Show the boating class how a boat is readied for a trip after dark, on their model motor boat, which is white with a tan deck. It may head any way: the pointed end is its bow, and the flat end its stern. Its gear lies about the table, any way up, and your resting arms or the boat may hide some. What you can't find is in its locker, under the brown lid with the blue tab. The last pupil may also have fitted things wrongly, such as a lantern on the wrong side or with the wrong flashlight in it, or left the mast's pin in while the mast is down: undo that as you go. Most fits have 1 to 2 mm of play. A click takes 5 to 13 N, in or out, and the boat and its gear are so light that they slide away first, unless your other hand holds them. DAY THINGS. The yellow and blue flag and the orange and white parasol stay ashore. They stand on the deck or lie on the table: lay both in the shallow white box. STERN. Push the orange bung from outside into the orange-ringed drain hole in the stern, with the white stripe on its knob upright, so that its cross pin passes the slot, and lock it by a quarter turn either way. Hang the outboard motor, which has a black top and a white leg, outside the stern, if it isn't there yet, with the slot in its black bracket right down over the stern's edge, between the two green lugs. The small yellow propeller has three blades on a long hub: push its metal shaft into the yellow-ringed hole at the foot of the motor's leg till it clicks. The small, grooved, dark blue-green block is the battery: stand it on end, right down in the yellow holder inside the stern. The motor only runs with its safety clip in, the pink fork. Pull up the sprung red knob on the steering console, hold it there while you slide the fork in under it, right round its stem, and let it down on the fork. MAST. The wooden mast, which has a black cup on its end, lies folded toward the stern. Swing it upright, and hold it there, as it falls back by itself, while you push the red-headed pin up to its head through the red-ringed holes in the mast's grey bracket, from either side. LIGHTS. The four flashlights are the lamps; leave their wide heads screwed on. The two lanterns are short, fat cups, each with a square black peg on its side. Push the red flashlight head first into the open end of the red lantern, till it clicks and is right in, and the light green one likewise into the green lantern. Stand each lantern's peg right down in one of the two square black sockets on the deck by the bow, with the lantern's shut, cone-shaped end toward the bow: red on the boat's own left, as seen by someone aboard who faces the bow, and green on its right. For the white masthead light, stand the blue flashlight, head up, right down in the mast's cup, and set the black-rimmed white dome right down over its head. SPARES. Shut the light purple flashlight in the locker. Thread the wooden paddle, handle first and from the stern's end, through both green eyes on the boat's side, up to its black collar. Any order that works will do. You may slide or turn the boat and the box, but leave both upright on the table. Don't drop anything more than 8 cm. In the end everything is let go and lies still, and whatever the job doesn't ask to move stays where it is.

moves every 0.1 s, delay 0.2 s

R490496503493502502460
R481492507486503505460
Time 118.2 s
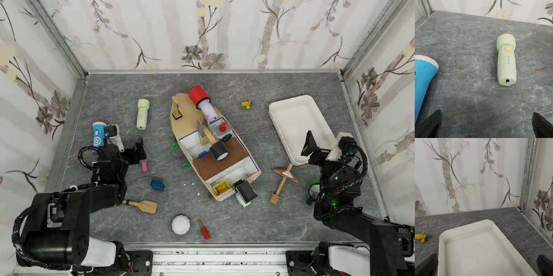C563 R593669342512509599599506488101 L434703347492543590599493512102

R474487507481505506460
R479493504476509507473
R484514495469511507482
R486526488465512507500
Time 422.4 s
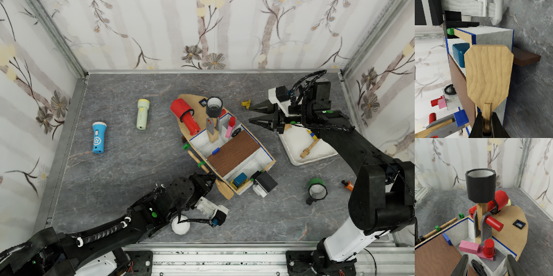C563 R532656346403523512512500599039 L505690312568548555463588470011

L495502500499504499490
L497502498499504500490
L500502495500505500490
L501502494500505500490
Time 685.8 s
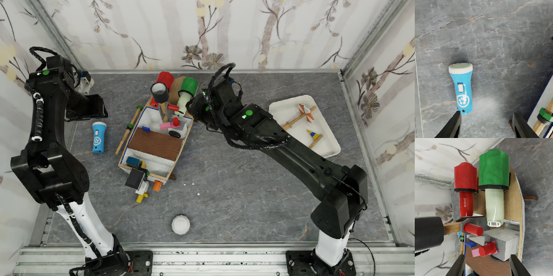C563 R490657359446566553570570485046 L413682355506597524599492507059

R483525516501492505500 L486533486487498505500
R482522513501493505500 L490533488488498504500
R483522513501494504500 L491532489489498503500
R486519513501495504500 L491529491490498503500
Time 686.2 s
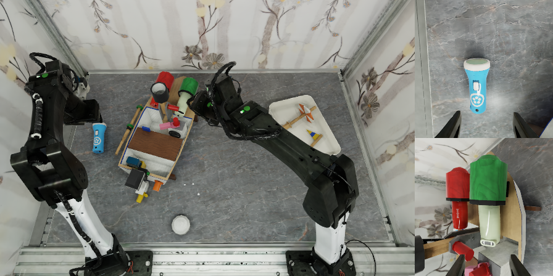C563 R489664366442564551568572487046 L408688353500598518599498510059

R487516513501495504500 L492528491490498503500
R488513513501495504500 L492527490490498503500
R487512513501496504500 L493527490490499502500
R488514512501496504500 L493527490490498502500
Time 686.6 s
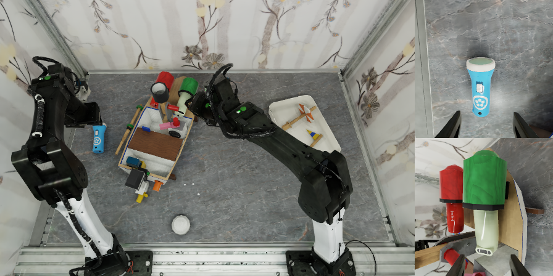C563 R488667368441564550568572487046 L406690353499599516599499511059

R489514509501496503500 L494525491491499502500
R490514507500496503500 L496523490491499501500
R491512506500496503500 L497520491491499501500
R491511506500496503500 L497519491491499501500
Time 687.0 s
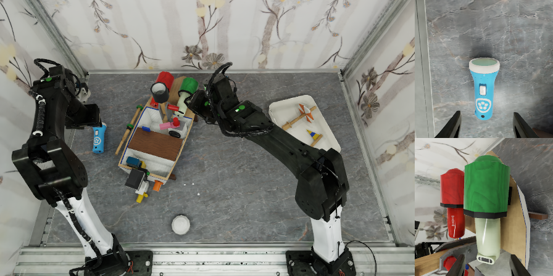C563 R487668370441563550567573488046 L405693352498599515599501511059

R492511506500496503500 L497518491492499501500
R491511506501496503500 L497518491492499501500
R493511504500497502500 L498515492493499501500
R495506502 L499510492494499500500
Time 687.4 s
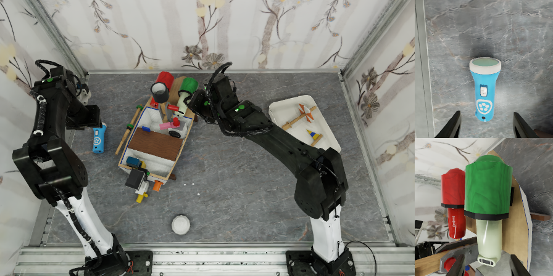C563 R486668371439562550566574489046 L405694352497599514599501511059

R497501500 L500504494496499500500
R499498500 L501500497
L500498499
L500498501
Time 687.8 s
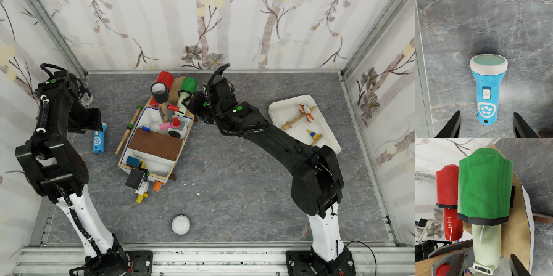C563 R485671372437561548565575490046 L404698350497600508599502511059

L500498502
L500498503
L500498502
L500498502
hold
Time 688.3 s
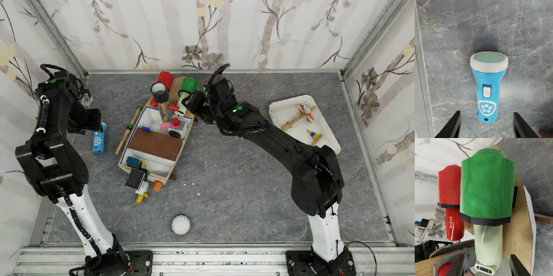C563 R484671372437561548565575491046 L404698350497600507599503512059

hold
R496504502
R492507504
R491508504
R491512503
R491513503
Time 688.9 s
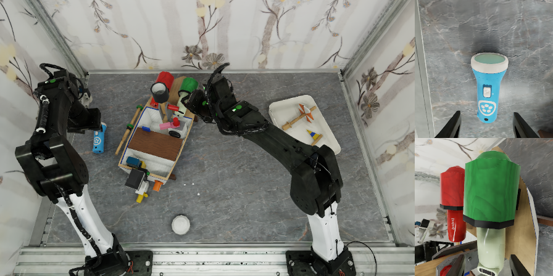C563 R484670373436560549565576491046 L404697350496600508599503512059

R491511504
R491509504
R492510503
R492510503
